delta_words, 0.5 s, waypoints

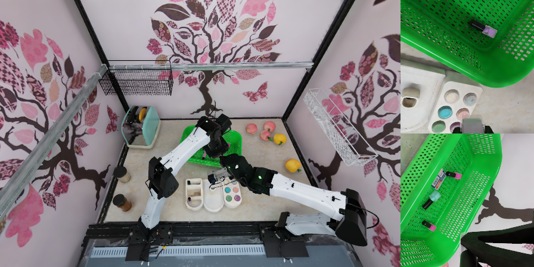R 99 667 399, -33 54 77, -44 -81 39, 14. L 85 681 435, 25 96 10, 87 -27 42, 17. Camera 887, -1 76 64, 100 1 0

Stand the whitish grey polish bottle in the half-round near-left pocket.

R right 3 down 4 near 4 tipnear 1 close 14 L left 1 down 1 near 2 cw 2 open 14
